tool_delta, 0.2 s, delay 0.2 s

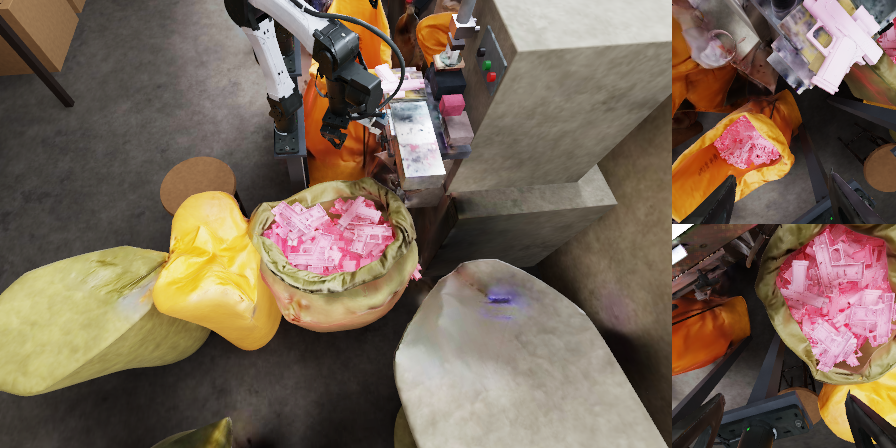R 18 729 638, 8 100 3, -35 6 -93, 87. L 127 628 1038, 20 97 -15, -62 1 -78, 65. Camera 811, 0 89 45, 100 0 0

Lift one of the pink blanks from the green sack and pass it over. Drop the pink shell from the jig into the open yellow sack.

R474536538498494509499 L525525532493496521499
